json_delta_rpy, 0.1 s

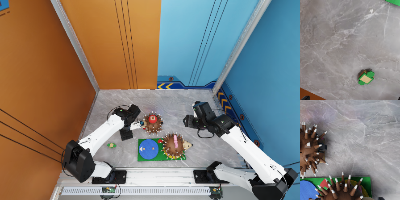R 251 -172 240, 54 21 -82, -4 -96 -27, 55. L 232 224 154, 19 23 -95, -92 -30 -25, 89. Camera -124 56 884, 65 0 -76, 0 -100 -1

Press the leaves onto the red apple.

{"left": {"position": {"x": -4.3, "y": 9.9, "z": -1.2}, "rotation": {"roll": -1.4, "pitch": -0.2, "yaw": 3.9}, "grip": 0.94}}
